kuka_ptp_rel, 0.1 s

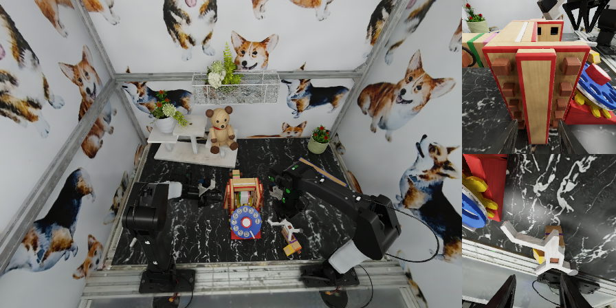R joints 34 91 73 -81 -8 14, 184 -148 129, -21 2 -98, 34 -93 -9, 47. L joints -5 106 50 -15 74 70, 305 114 99, 0 -96 -27, -100 0 -1, 42. Camera -130 71 884, 65 -2 -76, -3 -100 0

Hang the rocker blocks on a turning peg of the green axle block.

R: PTP_REL {A1 0.03, A2 0.05, A3 -0.06, A4 0.01, A5 0.06, A6 0.00}
R: GRIP(47.8)
L: GRIP(41.0)
